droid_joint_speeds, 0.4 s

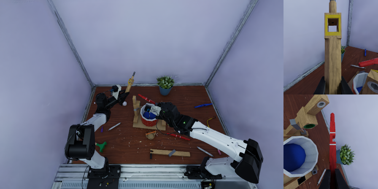R joints 50 79 64 -12 24 -45, 323 -24 272, 84 35 -43, 54 -36 76, 11. L joints -1 93 49 44 48 3, 432 175 270, 65 -76 2, -75 -65 -6, 24. Camera -104 50 895, 64 3 -77, 1 -100 -3

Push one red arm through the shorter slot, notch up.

[0.38, 0.17, 0.27, -0.04, 0.62, -0.05, 1.00, 0.00, 0.00, 0.00, 0.00, 0.00, 0.00, 1.00]
